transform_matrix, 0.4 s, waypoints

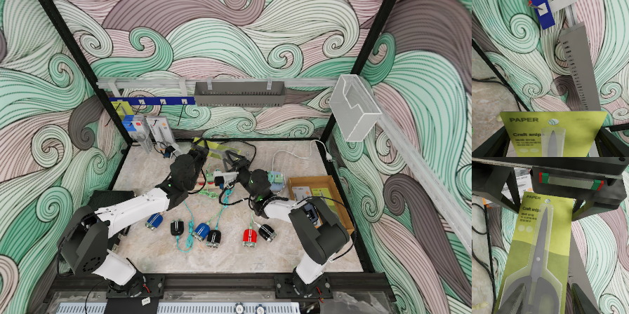R 404 -26 266, 76 63 16, 2 -26 97, 46. L 436 80 288, 99 -12 -10, 4 -38 92, 83. Camera -108 -69 883, 64 1 -77, 0 -100 -1
right matrix: -0.648 0.018 0.761 0.404 0.732 -0.260 0.630 -0.026 0.209 0.965 0.155 0.266; gripper: 0.046
left matrix: 0.149 0.044 0.988 0.436 0.915 -0.384 -0.121 0.080 0.374 0.922 -0.098 0.288; gripper: 0.083

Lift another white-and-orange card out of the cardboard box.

right matrix: -0.575 0.132 0.807 0.383 0.757 -0.290 0.586 -0.074 0.311 0.948 0.067 0.275
left matrix: 0.124 -0.001 0.992 0.457 0.858 -0.502 -0.107 0.133 0.498 0.865 -0.061 0.322; gripper: 0.078
